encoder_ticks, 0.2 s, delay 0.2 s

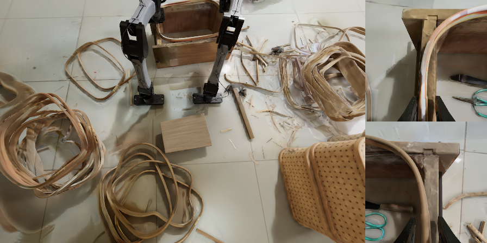R joints -16 124 127 -61 -15 -21, 526 -304 220, 56 10 -82, 16 -99 -1, 31. L joints -14 101 94 -50 -14 -20, 445 125 217, 56 10 -82, 17 -98 0, 26. Camera -414 5 898, 28 -3 -96, -4 -100 2
1867,3460,3489,1359,1883,1813,31,1889,3200,3112,1479,1893,1820,26

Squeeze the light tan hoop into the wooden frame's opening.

1868,3461,3485,1360,1875,1806,30,1889,3200,3112,1479,1891,1817,26
